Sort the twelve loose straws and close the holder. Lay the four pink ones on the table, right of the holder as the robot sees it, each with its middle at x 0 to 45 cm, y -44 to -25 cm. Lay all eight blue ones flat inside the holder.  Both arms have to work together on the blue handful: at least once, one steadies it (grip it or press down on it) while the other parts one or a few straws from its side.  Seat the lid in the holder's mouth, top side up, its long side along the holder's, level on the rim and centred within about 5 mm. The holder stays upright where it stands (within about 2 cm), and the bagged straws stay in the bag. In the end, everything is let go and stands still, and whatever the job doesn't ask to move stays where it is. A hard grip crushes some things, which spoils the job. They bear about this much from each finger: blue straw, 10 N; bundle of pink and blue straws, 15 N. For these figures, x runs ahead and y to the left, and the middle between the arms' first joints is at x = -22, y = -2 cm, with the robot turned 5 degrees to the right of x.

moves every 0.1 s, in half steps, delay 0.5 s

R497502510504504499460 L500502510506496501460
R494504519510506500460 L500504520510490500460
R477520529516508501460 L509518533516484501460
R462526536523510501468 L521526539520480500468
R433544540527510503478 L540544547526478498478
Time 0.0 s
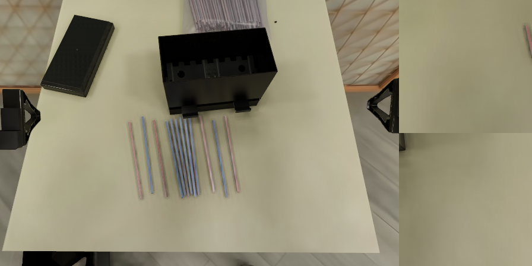C568 R579581295496588548600503503093 L442583289501589546600498502093

R417556546528510504494 L548554554529474496493
R397574549528508507500 L564574560531474495500
R389582552530508510500 L573582565534472492500
R381586551531506512500 L582590566533472491500
R378584551532506513500 L583590568533472488500
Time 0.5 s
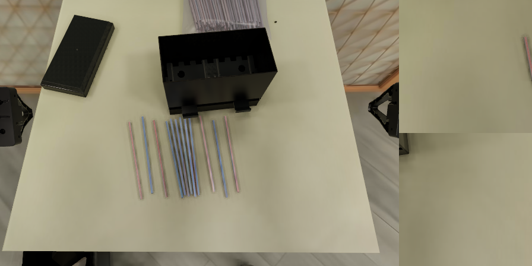C568 R574588297496587549600503502026 L445589292499587549600498506027

R374582551531504515500 L584590567533474488500
R372588553526502515500 L586600566529478489500
R380594547521500512500 L579600559521484492500
R389594542517498510500 L568596554518488494500
R420584537515498506500 L542582546512492496500
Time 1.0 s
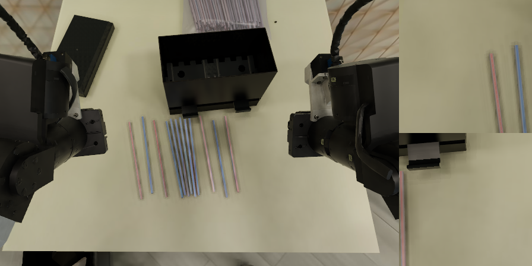C568 R550612299492584553600504509022 L463612298497583555599495512023

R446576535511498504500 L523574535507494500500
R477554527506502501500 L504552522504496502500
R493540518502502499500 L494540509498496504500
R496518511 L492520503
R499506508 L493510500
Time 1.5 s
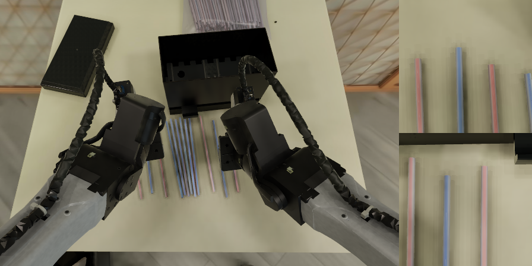C568 R526637302486582555599505516022 L480638305497581559598492516023

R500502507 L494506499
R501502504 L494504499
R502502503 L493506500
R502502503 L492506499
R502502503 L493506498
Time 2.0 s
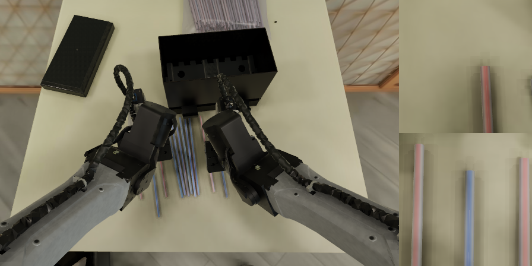C568 R523648304487583554598505517022 L481648307496582558598493517023

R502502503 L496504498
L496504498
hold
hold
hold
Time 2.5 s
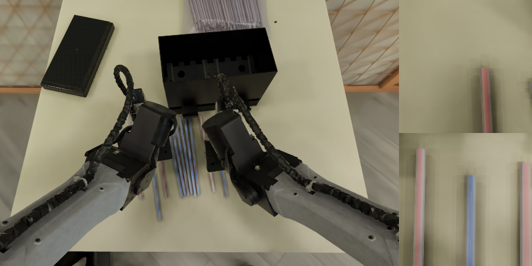C568 R522648305486582555598505517022 L481648308496581558598493517023

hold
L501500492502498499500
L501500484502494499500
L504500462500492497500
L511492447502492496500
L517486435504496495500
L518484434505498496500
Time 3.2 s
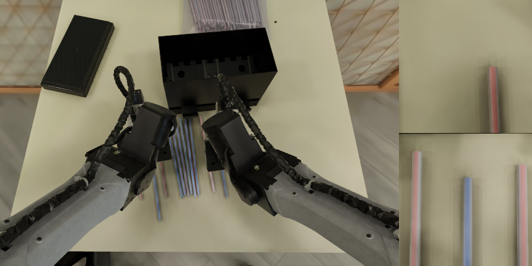C568 R523648305487582555599504517022 L480649307494581558598494518023

L515486449505500496500
L513490463503502498500
L504490482
L501490492
L499490496
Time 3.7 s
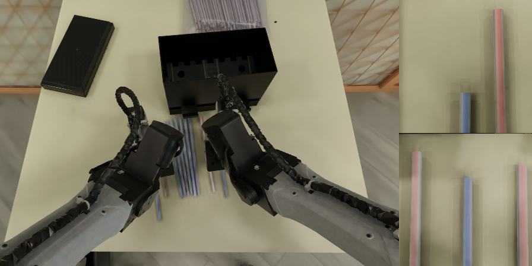C568 R523648305487582555599504517022 L482650298494582557598493520023

L499490496
L499490496
L499492496
L499496498
hold
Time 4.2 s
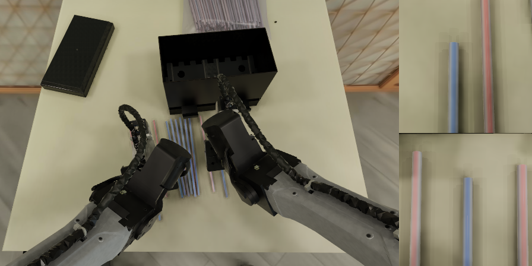C568 R523648305487582555599504517022 L485650293495581559598492519023

hold
hold
hold
R498506497499500498500 L502506499498502501500
R495510494498502497500 L502510499497502502500
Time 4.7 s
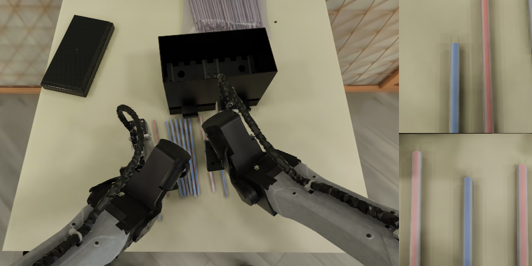C568 R523648305487582555599504517022 L484648293496581559598491519023

R492514493 L500514497495502504500
R492514493495500496500 L499520496494502505500
R496512495 L499524496492502506500
R499510498 L499522496492502506500
R499508498498500497500 L499522496492502506500
R499512498498500497500 L499522496494502505500
R499510498498500497500 L499520496494502505500
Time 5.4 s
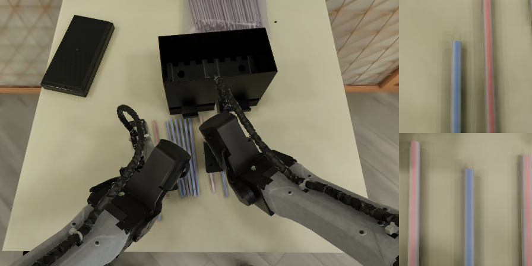C568 R522650304488583554599503516022 L484649292495581559598492519023

R499510498498500497500 L499520496494502505500
R499510498498500497500 L498522494492502506500
R499510498 L498522494492502506500
R499510498498500497500 L498522494492502506500
R501514494495500496500 L496522495492502506500
